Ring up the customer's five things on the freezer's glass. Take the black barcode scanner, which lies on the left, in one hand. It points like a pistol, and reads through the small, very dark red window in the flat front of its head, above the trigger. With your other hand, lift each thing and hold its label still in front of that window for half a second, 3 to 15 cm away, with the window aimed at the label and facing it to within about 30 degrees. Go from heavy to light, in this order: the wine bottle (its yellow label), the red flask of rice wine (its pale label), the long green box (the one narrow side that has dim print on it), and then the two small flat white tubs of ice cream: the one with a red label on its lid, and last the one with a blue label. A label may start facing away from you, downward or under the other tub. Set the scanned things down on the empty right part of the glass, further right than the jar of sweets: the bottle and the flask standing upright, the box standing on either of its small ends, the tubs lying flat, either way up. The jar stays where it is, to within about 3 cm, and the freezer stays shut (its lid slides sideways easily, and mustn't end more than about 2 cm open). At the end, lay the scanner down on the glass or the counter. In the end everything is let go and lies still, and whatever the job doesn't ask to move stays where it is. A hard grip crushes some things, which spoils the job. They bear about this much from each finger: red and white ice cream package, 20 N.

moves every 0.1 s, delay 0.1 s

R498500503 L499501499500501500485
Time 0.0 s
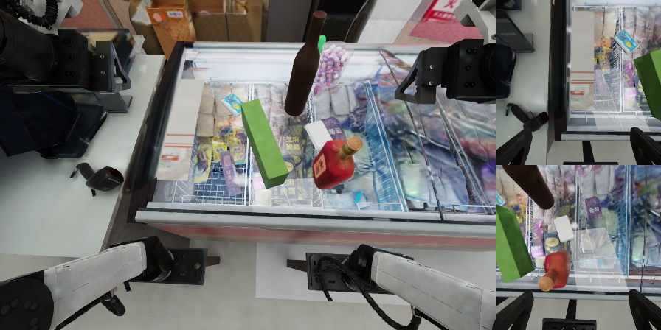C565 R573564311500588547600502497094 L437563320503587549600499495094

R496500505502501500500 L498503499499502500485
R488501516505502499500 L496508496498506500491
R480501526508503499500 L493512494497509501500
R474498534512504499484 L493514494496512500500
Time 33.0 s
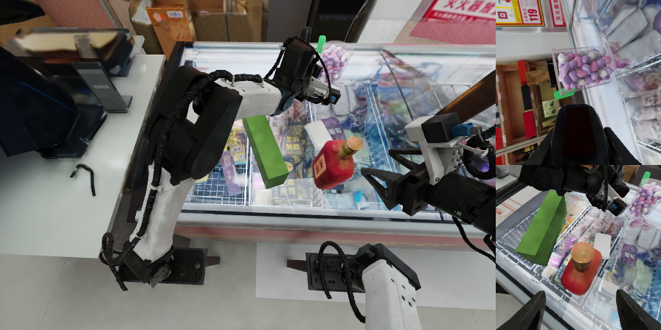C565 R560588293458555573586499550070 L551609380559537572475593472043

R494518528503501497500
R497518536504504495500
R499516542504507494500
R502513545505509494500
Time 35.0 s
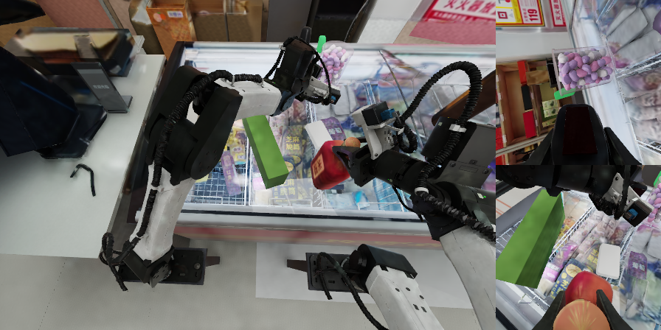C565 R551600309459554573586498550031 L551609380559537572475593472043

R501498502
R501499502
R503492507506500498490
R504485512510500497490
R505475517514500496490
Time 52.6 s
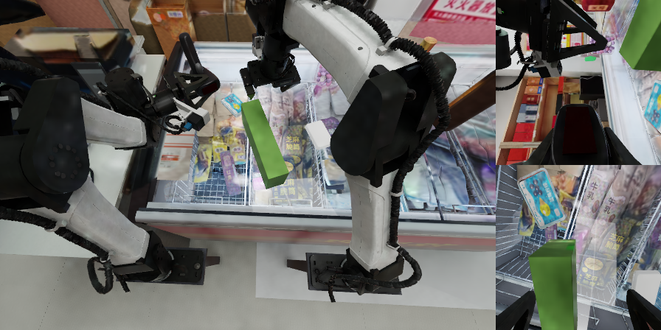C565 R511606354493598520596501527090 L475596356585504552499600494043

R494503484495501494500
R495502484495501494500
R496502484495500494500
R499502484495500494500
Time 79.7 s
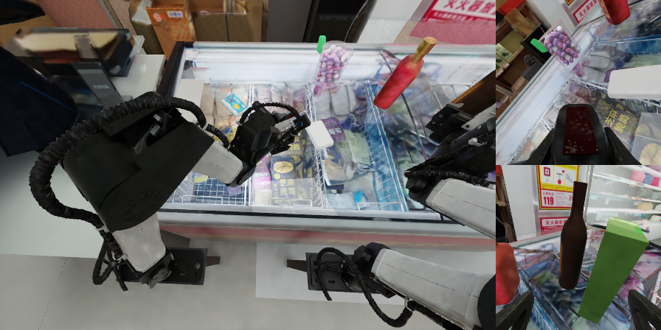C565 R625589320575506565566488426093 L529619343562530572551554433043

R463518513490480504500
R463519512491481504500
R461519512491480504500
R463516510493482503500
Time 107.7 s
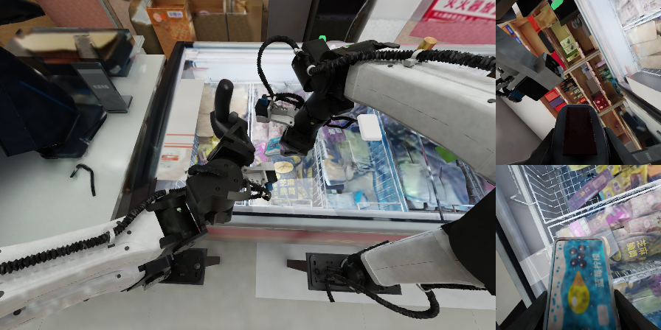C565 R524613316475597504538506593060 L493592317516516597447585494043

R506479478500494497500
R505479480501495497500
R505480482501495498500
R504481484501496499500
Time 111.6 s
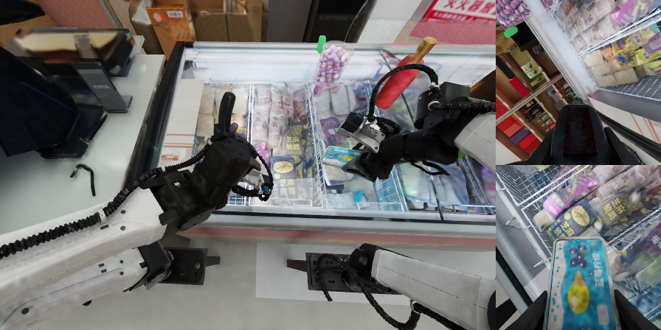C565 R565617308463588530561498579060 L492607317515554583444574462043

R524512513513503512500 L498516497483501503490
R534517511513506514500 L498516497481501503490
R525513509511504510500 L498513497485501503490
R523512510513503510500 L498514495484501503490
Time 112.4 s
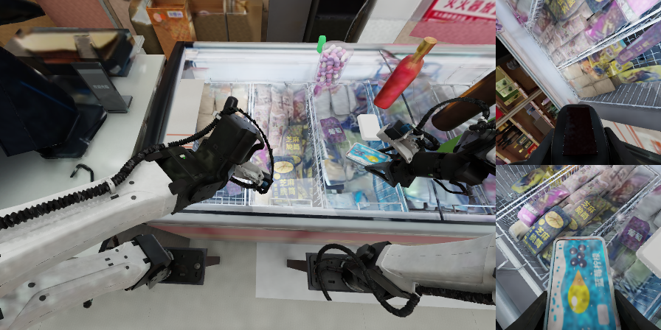C565 R585625311456575549572497569060 L492612318513573568442561446043

R529506514516506509500 L496515492481501504490
R537509513517508511500 L495515493479501504490
R542513512517510511500 L496515492478501504490
R541514513518510511500 L495517490476501504490
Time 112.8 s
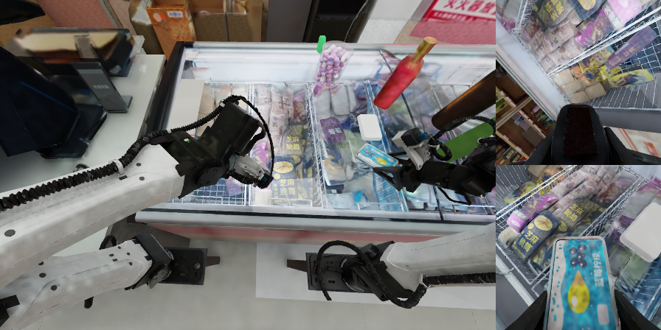C565 R594630312454566559578498563060 L492615318512580558441553439043

R531511512516508509500 L495516489477502504490
R523514510514507507500 L494517488475502504490
R516517509512505506500 L493517486473502505490
R511518508510503505500 L494518485470503505490
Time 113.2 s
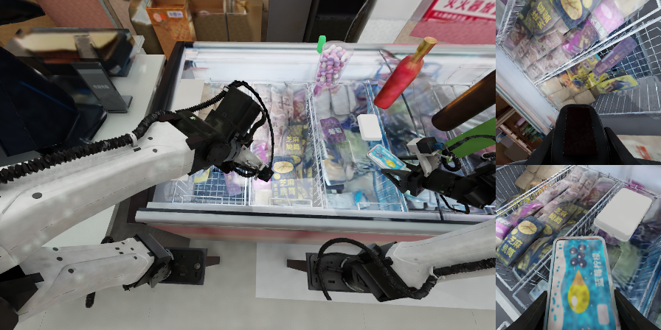C565 R603636313455557568583499556060 L492618319511589545441542431043

R508519506508503504500 L493519483469503505490
R506509505507502502500 L492520480467504505490
R505505504506502501500 L491520477466504505490
R504504502504502502500 L491519476465505505490
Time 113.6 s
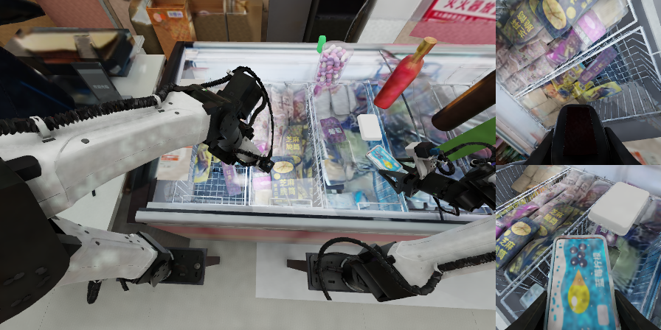C565 R604640315454554571583498555060 L492622321509596526441526424043

R503504501504502502500 L491519474465505505490
R502505500503502503500 L491522473468504504490
R501505500503502503500 L490523471471504504490
R501504499502502503500 L490522471474503504490
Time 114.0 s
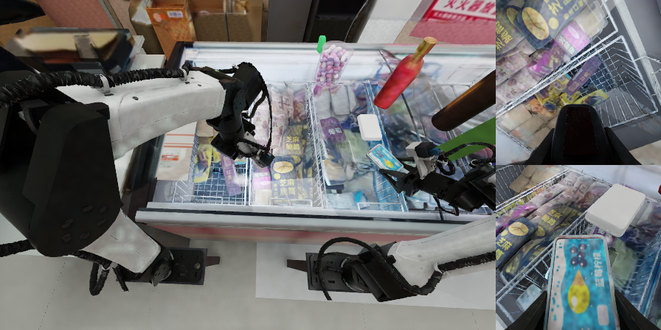C565 R605640315455552572584496555060 L492628321506600507438509422043

R500504499 L491514473478502503490
R500504498 L492511476482502502490
R499504498 L491509477485501502490
R498504498 L491511477485501502490
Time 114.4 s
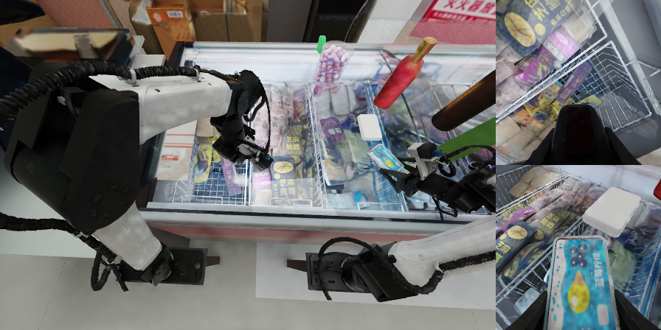C565 R605640315455549574584496554060 L492632320505600498437502422043

R498504497 L491513477486501502490
R498504498 L491516477486501502490
R498504498 L491517478486501502490
R498504498 L491517477486501502490
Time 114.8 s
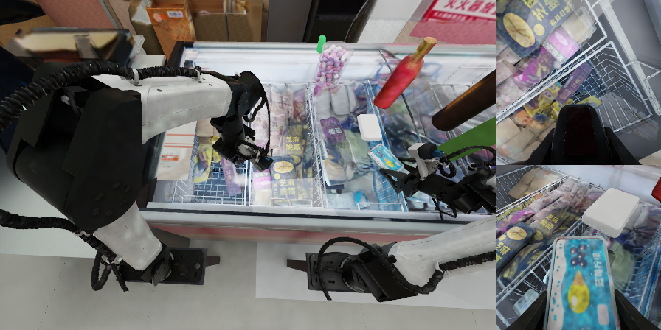C565 R606640315455548575585496553060 L492633320505600498437501422043

R499504498 L491515477486501502490
R498504498 L490512477486500502490
R498504498 L491511477486500502490
R499504498 L491511477486500502490
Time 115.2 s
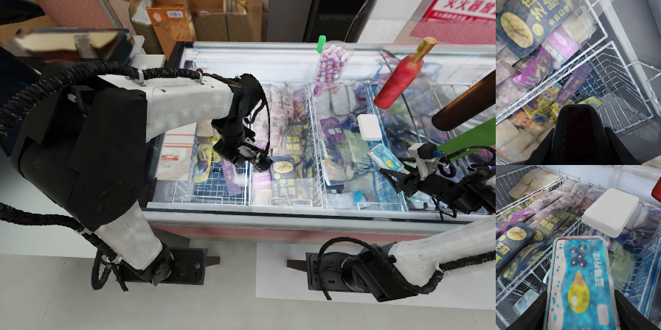C565 R606640315455548575585496553060 L492634320504600498437501423043

R499503498 L490511477486500502490
R499504498 L490508478487501502490
R499503498 L491505479489501502490
R499503498 L491505479489501503490
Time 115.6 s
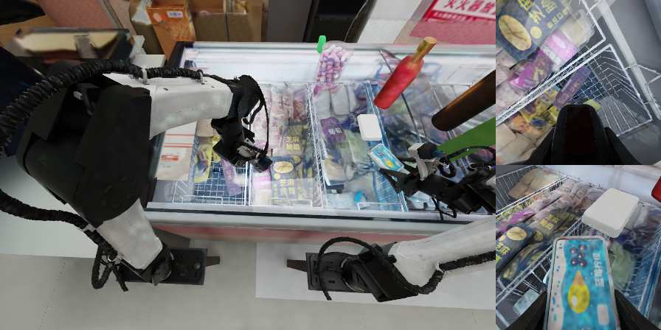C565 R606640315455548575585496553060 L492636319506600495437500422043

R499502498 L491505479490500504490
R499503498 L491505480490500504490
R499503498 L491505480491500504490
R499502498 L492505483492500504490
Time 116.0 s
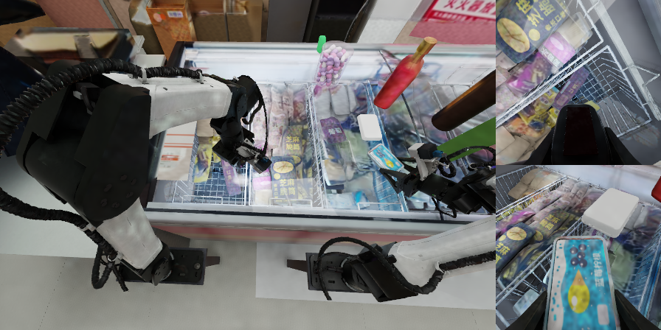C565 R606640315455548575585496553060 L492636318506600493436499423043

R499502498 L492505485493500504490
R499503498 L493505485493500504490
R499503498 L493505486493499504490
R499503498 L493505486493499504490
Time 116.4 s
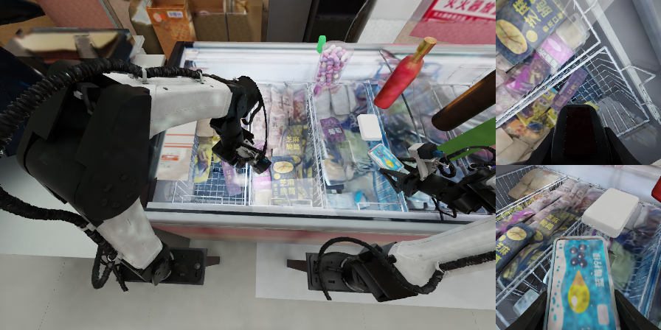C565 R606640315455548575585496553060 L491636318506599492436498423043

R499503498 L493505487494499503490
R499503498 L494504489495499503490
R499502498 L495504493497500503490
R499502498 L496504495498500502490
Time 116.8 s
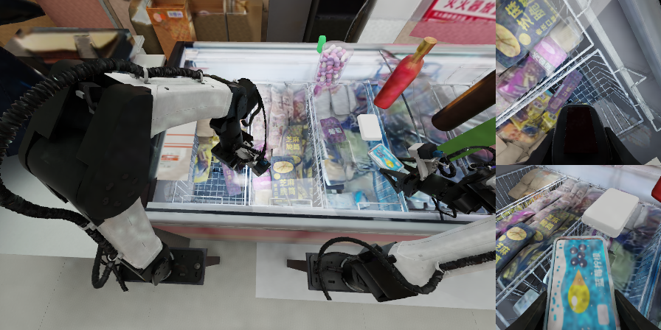C565 R606640315455548575585496553060 L491636315505599488436494423043

R499502498 L496503497
R499502498 L497503498
R499503498 L497503498
R499502498 L497503498
R498503498 L497503498
R498503498 L497503498
R499503498 L498503499
R499503498 L498503499
R499502498 L498503499
R499502498 L498503499
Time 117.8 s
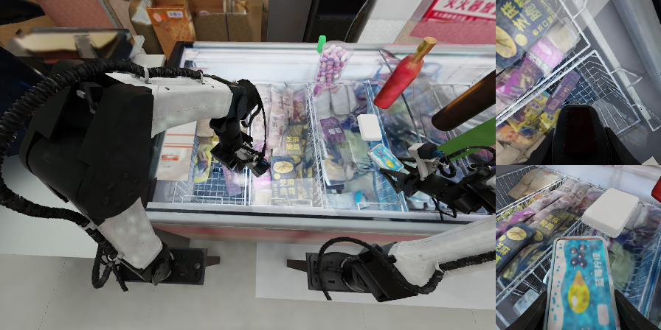C565 R606640315455548575585496553060 L490636315504599486436492424043

R499503498 L498503499
R499503498 L498503499
R498502498 L498503499
R498503498498499500534 L498503499500500501536
R499503498498499500534 L498503499500500501536
R499502498499499500519 L499501501501500501526
R499502498 L506491514507500498500
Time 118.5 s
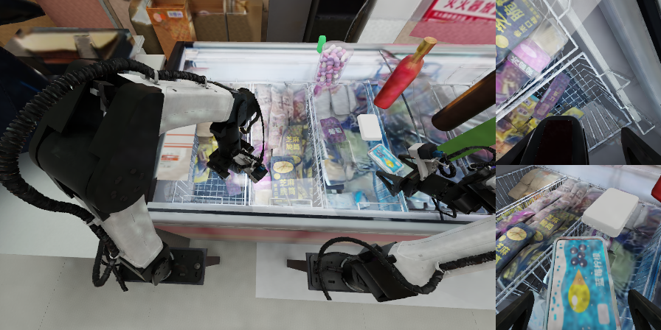C565 R606640315455548575585496553093 L487640310500598479436484424077

R499502498 L508488518509500496500
R499502498 L508488518509499496500
R499502499 L508488517508499497500
R499499498 L507484517508500497500
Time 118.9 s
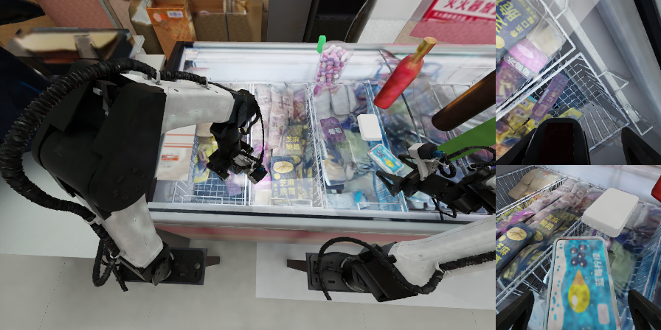C565 R606641315455548575585496553093 L488640310500598479437484424077

R499496497 L505483514507500498500
R501483495 L501469511504500499500
R502470493 L498457508
R503458492 L495445506
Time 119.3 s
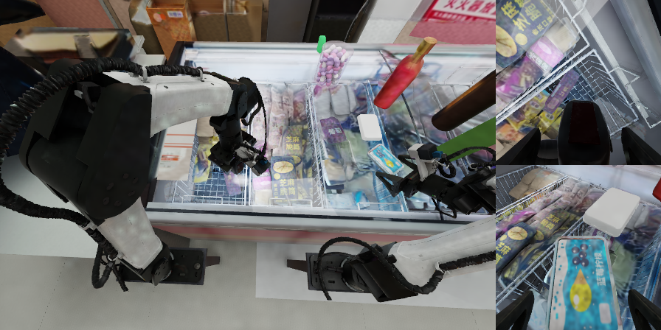C565 R605641315455549574584496554093 L491633316504599487436492423077

R505446493 L490441501498500502500
R506445498503501500500 L487457493495500503500
R506449502506501500500 L487474488494501504500
R502461504506501501500 L488491485493501505500
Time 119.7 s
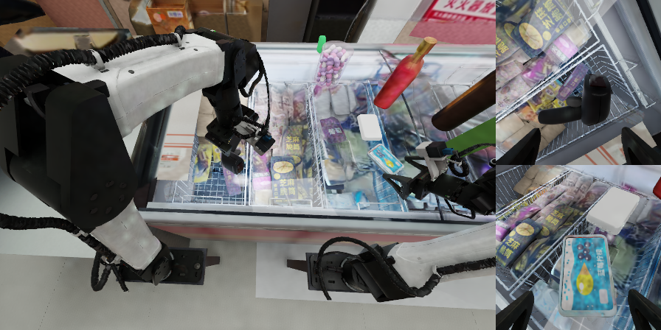C565 R606635311455554571584499554093 L492616321507599492437498422077

R502467505506501502500 L490497488494502504500
R503469506507501501500 L493499492496502503500
R504468507508501500500 L494499495497502502500
R505468508508501499500 L495500496498501502500
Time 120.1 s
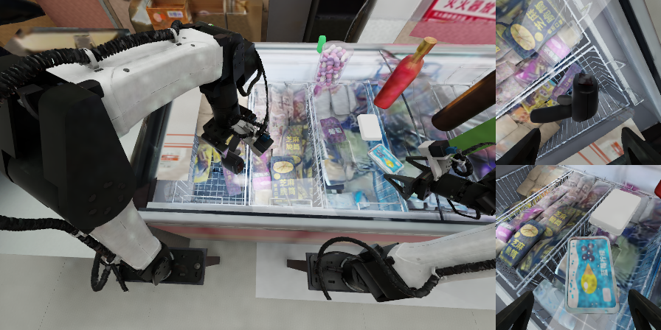C565 R605634310454555570584502554093 L490614318505599488437493422077

R506468508509501499500 L495500496498501502500
R506471508508501499500 L496500497
R503478507507501501500 L497500498
R499488504505500502500 L498500499
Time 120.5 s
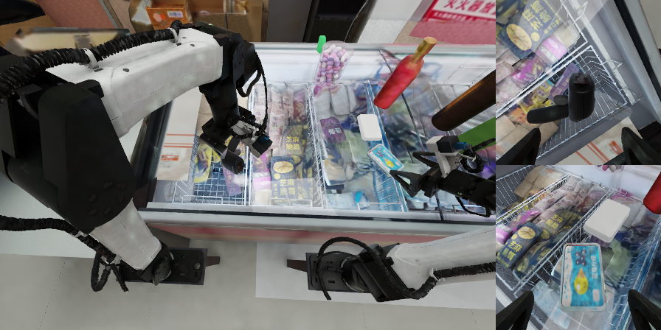C565 R607628311455554572584498554093 L489614318503599486437491423077

R497495502503500503500
R499497502
hold
hold
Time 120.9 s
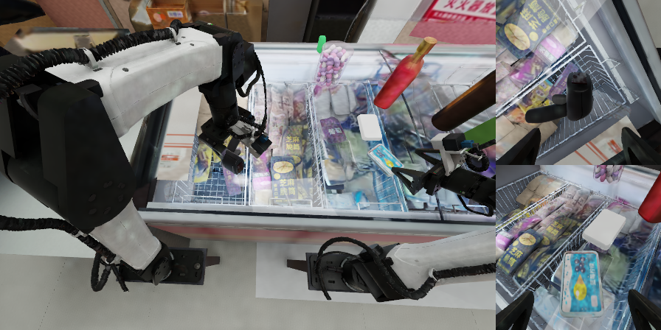C565 R607626312454550573584498554093 L489614317503599486437491423077

hold
R500502500
R500502500
R500502500
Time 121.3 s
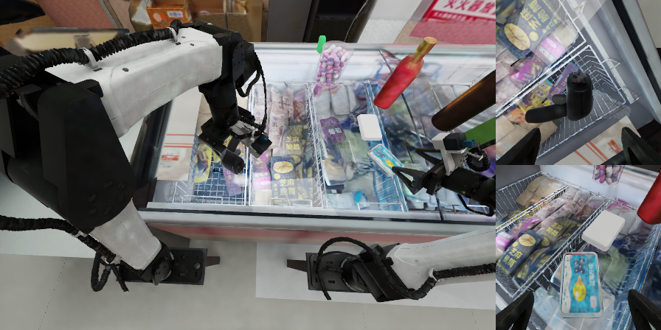C565 R607625312454550574584498554093 L489614317503599486437491423077

R500502500
R500502500
R500502500
hold
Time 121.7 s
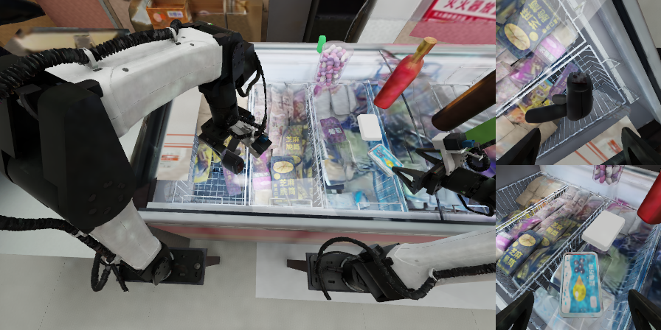C565 R607625312454550574584498554093 L489614317503599486437491423077

R500502500
hold
hold
hold
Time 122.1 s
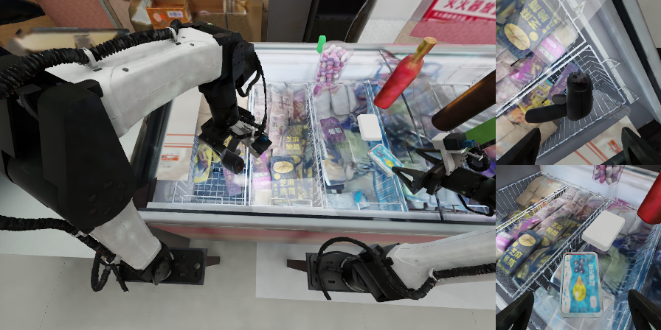C565 R607625312454550574584498554093 L489614317503599486437491423077

done
